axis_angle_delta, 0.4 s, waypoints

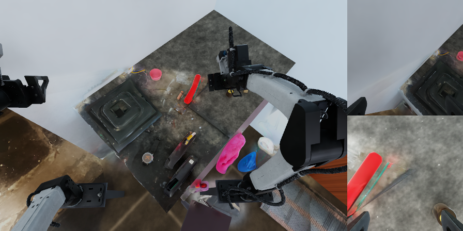R 433 -242 89, 49 8 -87, 16 -99 0, 86. L 279 356 311, 84 0 -54, -1 -100 -1, 94. Camera 1 -2 704, 41 -6 -91, -3 -100 6

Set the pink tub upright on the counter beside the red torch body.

right position: 4.9 16.9 1.6; rotation: -0.01 0.04 1.00 19.4; gripper: 8.6
left position: 0.0 0.0 0.0
